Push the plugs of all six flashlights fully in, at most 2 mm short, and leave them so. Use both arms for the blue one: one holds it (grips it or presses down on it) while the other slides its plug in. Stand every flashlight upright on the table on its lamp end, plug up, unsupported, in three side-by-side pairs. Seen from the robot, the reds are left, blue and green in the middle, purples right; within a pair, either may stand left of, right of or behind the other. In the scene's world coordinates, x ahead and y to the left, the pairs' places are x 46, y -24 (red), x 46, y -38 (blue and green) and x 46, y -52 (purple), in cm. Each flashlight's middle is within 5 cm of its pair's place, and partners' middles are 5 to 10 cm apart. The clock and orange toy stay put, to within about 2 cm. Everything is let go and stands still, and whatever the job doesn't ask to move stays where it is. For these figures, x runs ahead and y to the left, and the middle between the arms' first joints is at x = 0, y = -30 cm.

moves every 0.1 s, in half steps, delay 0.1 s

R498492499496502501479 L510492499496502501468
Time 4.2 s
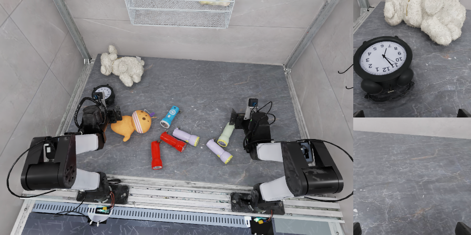C560 R574685374501537593600498500094 L419689380494544590600498508094

R498484499490504502479 L520482499490504502468
R495468497480510503489 L543462499481508505483
R492452500474514505500 L561440505475512506500
R491466498476512504500 L547452505479508505500
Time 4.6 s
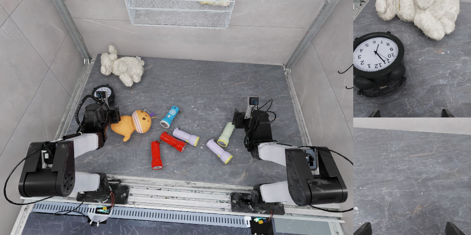C560 R574682373503541591600499498074 L424686380497549587600500504062

R497492486466516505500 L547474492467508508500
R498518478453520504500 L553496480455508511500
R495514481460518504500 L551494483461508510500
R494502483462520506500 L554484486461508510500
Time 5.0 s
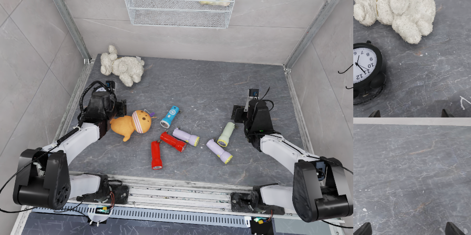C560 R572677374507553585600501492074 L435678381502559581600504495062

R496512478458522505500 L555494482455506511500
R497514480464518503500 L549500483459504509500
R497516480462520504500 L553494482459506510500
R497518474457520503500 L554492478457506511500
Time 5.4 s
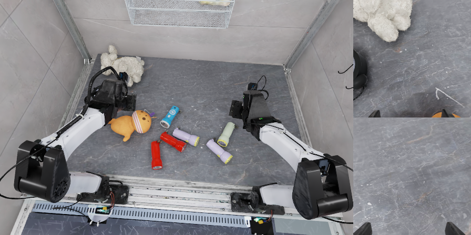C560 R570676373511566574599502483074 L445674381505571570599506487062

R495512481464518503500 L547492482463506509500
R495508481462520504500 L553492480461506510500
R494510475457522503500 L556498475456508513500
R495510479463518501500 L548500479464506511500
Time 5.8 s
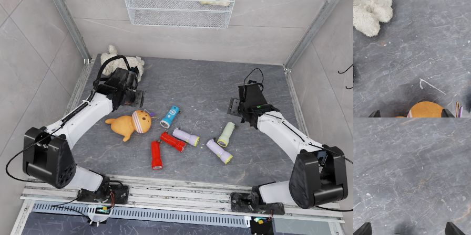C560 R569677372514578561597502475074 L455672380506582557598507479062

R494508475461518502500 L554510478462508512500
R494508469457520503500 L555520471456508513500
R494506475464516503500 L546516480464506511500
R489504474462516504500 L554524478461510510500
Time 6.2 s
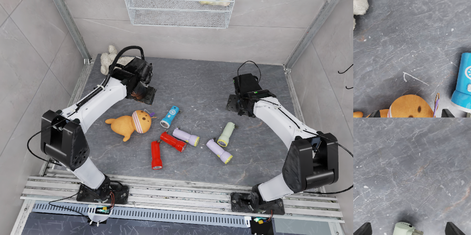C560 R568677372517587546594499467074 L466672380504591542595509471062

R486504469456518505500 L554530470455510511500
R487502474462514504500 L548524477463508509500
R484502471460516504500 L555530473459510510500
R484504463454516506500 L557534467455512511500
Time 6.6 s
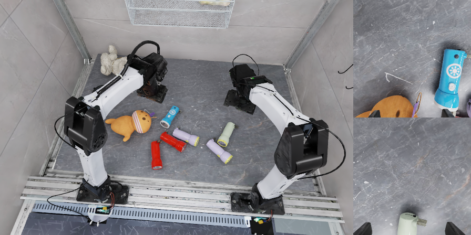C560 R566676372518594530591496460074 L475675380503596527593508464062

R486502469462514504500 L547522473463510509500
R485502467458516505500 L552534468459510510500
R485502458452518504500 L550538460454512514500
R487500466460514504500 L537530468464508511500
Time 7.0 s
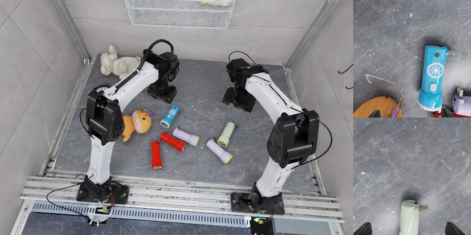C560 R564676372516598514588492454074 L485679380501599512590505457062

R492512463461514502500 L525546461466508511500
R497520455461512502500 L506548451468506512500
R499520463465512501500 L510542466475506508500
R500526467471508501500 L510532475481504507500
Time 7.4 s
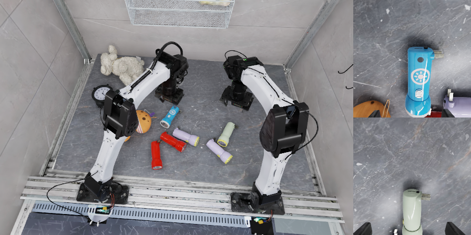C560 R562677370514599500586488450074 L490685379498600501589502454062

R502528468478506502500 L507520478485504506500
R506526474484504500500 L501508479489504505500
R508528475485504498500 L499502480491502504500
R509530477485504498500 L497504480491502504500
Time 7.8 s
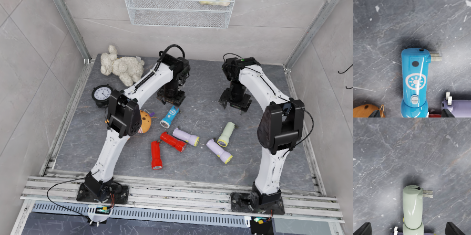C560 R561680369513599493585486449074 L492688378497600497588502453062

R508530482487504499500 L497504482491502504500
R508532483487504499500 L499504482491502504500
R508532483487504499500 L499504482491502504500
R506526484489502499500 L499504482491502504500
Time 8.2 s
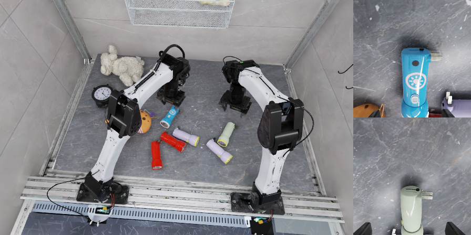C560 R562683368512599492585485449074 L492688378497600497588502453062

R504520484489502499500 L499504482491502504500
R504514484489502499500 L497506482491502504500
R505512486491502498500 L499506482491502504500
R505512486489502499500 L499506482491502504500
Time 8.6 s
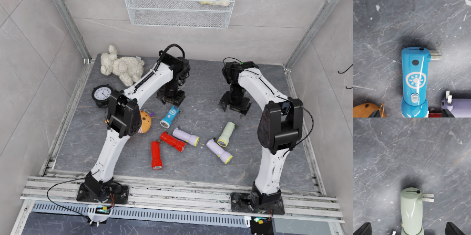C560 R562684368512599491585485449074 L492688378497600497588502453062

R506512484489502499500 L499506482491502504500
R506512484489502497500 L499506482491502504500
R506512484489502497500 L499506482491502504500
R506512484489502497500 L498508484493502504500
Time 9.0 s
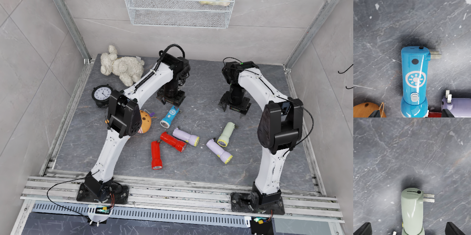C560 R562684368512599492585485449074 L492688377496600496588502453062

R506510484489502497500 L499506488494502501500
R506512484489502497500 L497504495
R506510484491502496500 L497504495
R506506484491502498500 L495504497
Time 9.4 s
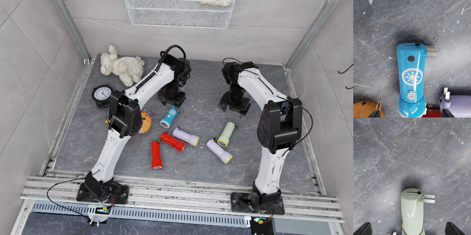C560 R562685368512599491584485448074 L492688376496600495588501452062

R506506484491502498500 L495504497
R506506484491500498500 L495504497
R506506484491500498500 L495504497
R506506484491500498500 L495504497
R506504484491500498500 L495504497
R506504484491500498500 L495504497
R505504486491500498500 L495504497
R505504486491500498500 L495504497
R505504486493500498500 L495504497
R505504488493500498500 L495504497
R505504488493500498500 L495504497
R505504488493500498500 L496504499
R505504488493500498500
R505504488493500498500
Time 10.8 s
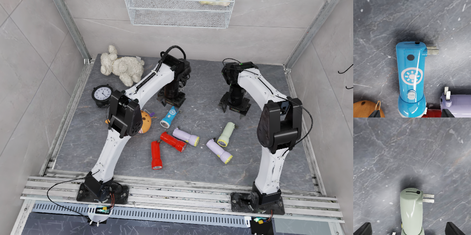C560 R562685367512599490584484448074 L492688376495600493588501452062

R505504488493500498500
R504504491
R502502493
R503500495
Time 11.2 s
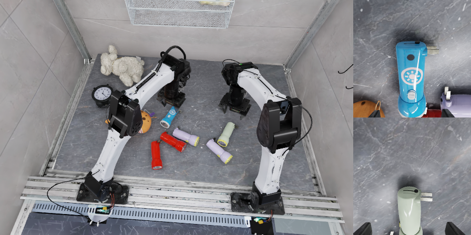C560 R562686366513598488584483449074 L492688376495600493588501452062

hold
hold
hold
hold
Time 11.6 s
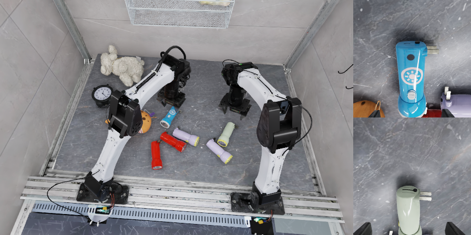C560 R562686366513598487584482449074 L492689375495600493588501452062

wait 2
R500520492487498489500 L496518491
R498540484474496480500 L493536479500498500500
R503560479474496480500 L493550481
R505562480483496484500 L505536503513498493500
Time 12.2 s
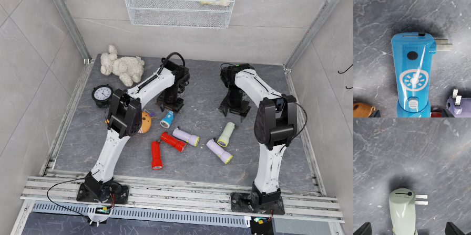C560 R563691364518596478583473451074 L488697371490599486587502451062

R508546482496496491500 L518526520519498487500
R508544492503498495500 L521524524521498486500
R503534503508498498500 L519504524519498487460
R501524510510498499500 L519484524518498489460
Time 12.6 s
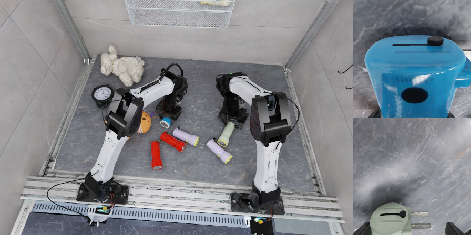C560 R565700359524592470582464455074 L487707369490599486587501451053

R500500500500500500500 L500500500500500500460
R500500500 L500500500500500500460
L500498500500500500460
L500498502500500500460
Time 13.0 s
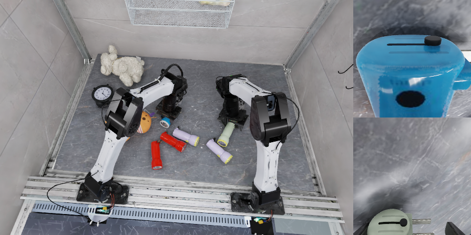C560 R565701359524592470582464455074 L487707368491599486587501451043

R497502503502498500500 L500496502500500500519
R496504507506498500500 L500494502500500500519
R494504510506498500500 L503490505504500499518
R495504512508498500500 L504486509506500499500
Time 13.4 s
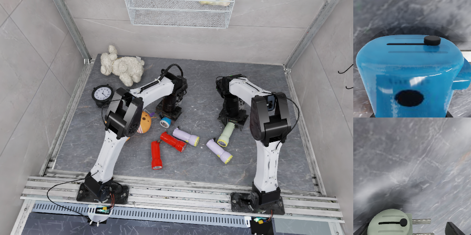C560 R565701359524592470582464455074 L487707368491599486587501451060

R495506514510498499500 L507482513510498498500
R496506516511498501500 L508480514510498498500
R496506516511498501493 L511478520513498495500
R496506516510498499493 L515478525516498492500
R497504513508498500500 L517476527518498491500
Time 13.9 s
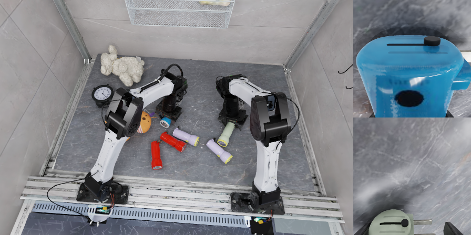C560 R565701359524593471582465455069 L487707368491599486587501451061

R499504511508498500500 L517476527516498492500
R499502511508498500500 L517476525516498492500
R497504511508498500500 L514476521515498494500
R497504511508498500500 L514476521515498494500
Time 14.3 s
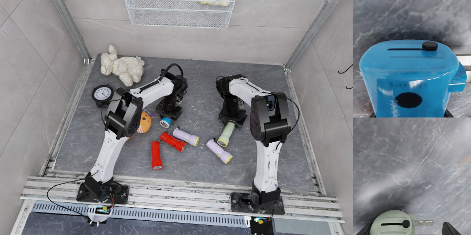C560 R565702359523593471582465455068 L488707369492599487587501452061

R499502511508498500500 L514476521515498494500
R497502511508498500500 L513476519515498494500
R499502511508498498500 L513476519513498495500
R497502511508498500500 L513476519513498495500
R499502511508498500500 L511476520513498495500
R499504511508498500500 L513476519513498495500
R499504511508498498500 L513476519513498495500
R497502511508498500500 L513476519513498495500
R499502511508498500500 L513476519513498495500
R499502511508498498500 L511476520513498495500
R499504511508498498500 L511478518513498495500
R499502511508498500500 L507478513509498496500
R499502511508498500500 L504478507508498498500
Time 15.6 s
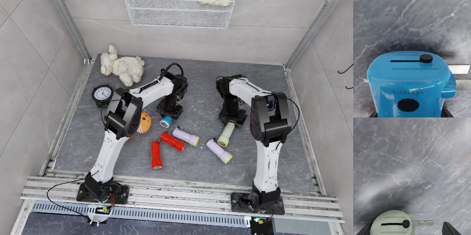C560 R565702359523593471582465455068 L489707371494599491588500452061

R499502511508498498500 L503480503506498499500
R497502511508498498500 L501482504
R499502511508498500500 L500482502
R499502511508498500500 L500482500
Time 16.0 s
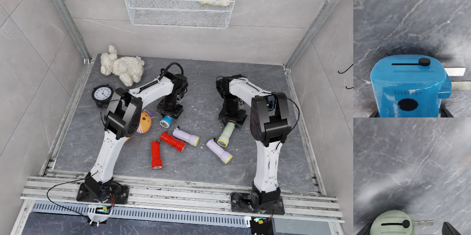C560 R565702359523593471582465455068 L490706372495600492588500452061

R499502511508498498500 L500482500
R497502511508498498500 L500482500
R499502511508498498500 L500484500
R499502511508498498500 L500484498
R499502511508498498500 L500484498
R499502511508498498500 L500484498
R499504511508498498500 L500484498
R500502515508498500460 L500484498502498501460
R502502516506498500460 L500484498502498501460
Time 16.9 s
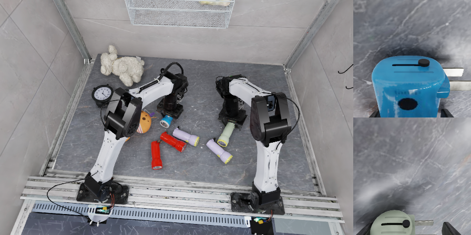C560 R565702359524593472582465455058 L490706372495600492588500452052

R499500513504500501460 L500484500502498501460
R495498512502500501463 L500484498502498501464
R493498512502500501463 L500484498502498501464
R491500515502500501463 L500484498502498501464
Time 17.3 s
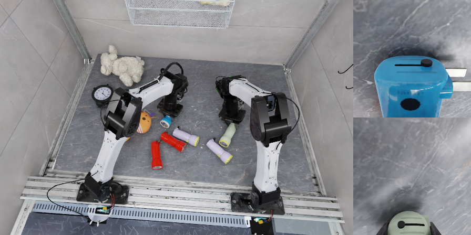C560 R565702360524593473582466455037 L490706372495600492588500452036

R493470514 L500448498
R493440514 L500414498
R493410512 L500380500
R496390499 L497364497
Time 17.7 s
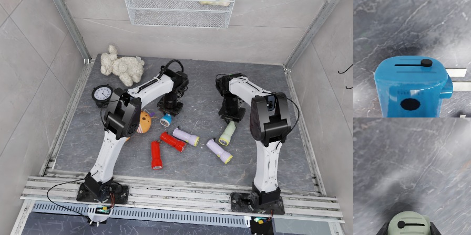C560 R565700362524594475582467454037 L490701373496600493588501453036

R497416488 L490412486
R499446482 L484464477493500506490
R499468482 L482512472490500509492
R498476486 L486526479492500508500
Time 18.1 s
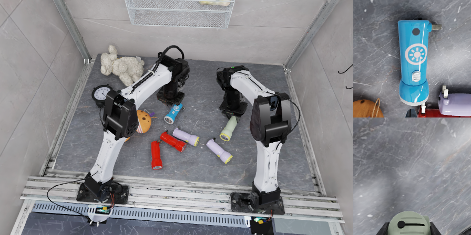C560 R565692363524594475582466454037 L491687374498600496588500453000

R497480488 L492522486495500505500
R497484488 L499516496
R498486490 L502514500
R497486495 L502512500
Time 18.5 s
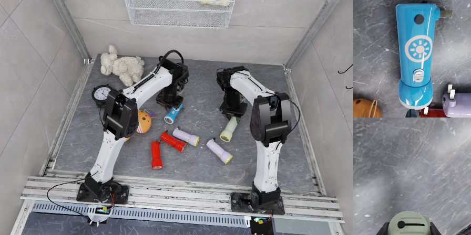C560 R565693362525593473582465455037 L490691372495600493588501453000

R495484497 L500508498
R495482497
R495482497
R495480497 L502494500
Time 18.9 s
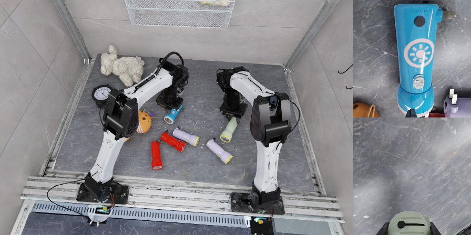C560 R565693362525593473582465455037 L490693372495600492588501453000

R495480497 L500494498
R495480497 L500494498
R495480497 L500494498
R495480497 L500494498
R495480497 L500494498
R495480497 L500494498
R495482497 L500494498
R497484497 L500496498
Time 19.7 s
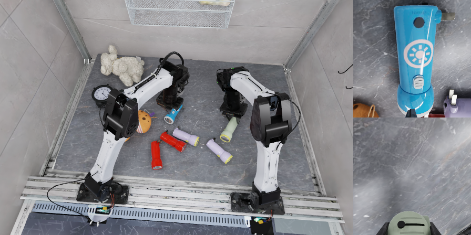C560 R565693362525593474582466454037 L490693372495600493588501453000

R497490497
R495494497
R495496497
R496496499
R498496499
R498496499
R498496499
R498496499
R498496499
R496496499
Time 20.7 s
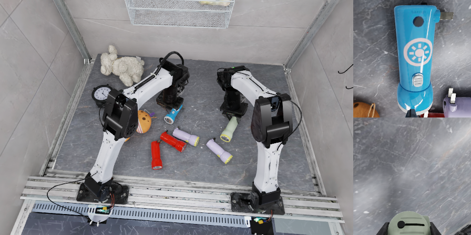C560 R565692362524593474582466454037 L490692372495600494588501453000

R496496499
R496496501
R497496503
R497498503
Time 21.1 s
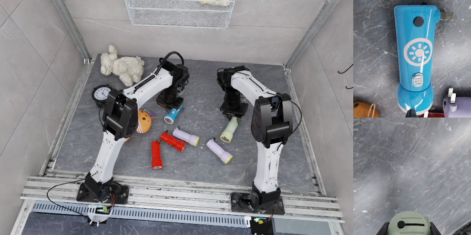C560 R565691361525593474582465454037 L490692372495600494588501453000

R493494506507498502490
R490490511511496501490
R484482519521490503490
R480478526532484502490
R479476532540480502490
R479476540546476501490
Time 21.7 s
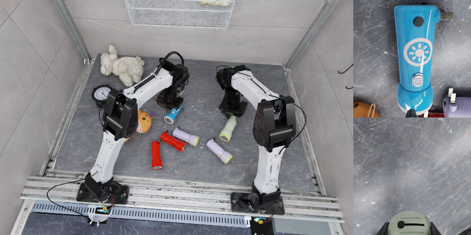C560 R562687362524596483584471455037 L490692372495600494588501453000

R480476551549474500490
R478478557551474499490
R477476562554474501490
R475474562556474500490
